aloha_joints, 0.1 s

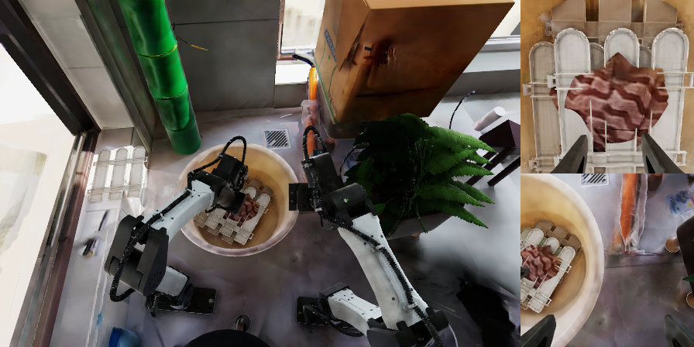R joints 28 64 75 -68 11 18, 248 -128 263, 55 6 -83, 11 -99 0, 94. L joints -22 82 55 -43 2 -1, 286 97 97, 30 -16 -94, -38 -93 4, 46. Camera -149 -14 961, 54 4 -84, 9 -100 1
[-0.382, 1.439, 0.958, -0.749, 0.037, -0.013, 0.49, 0.486, 1.125, 1.306, -1.195, 0.200, 0.316, 0.99]

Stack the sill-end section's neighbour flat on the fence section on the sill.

[-0.416, 1.455, 0.908, -0.697, -0.008, -0.041, 0.48, 0.486, 1.125, 1.306, -1.195, 0.200, 0.316, 1.00]
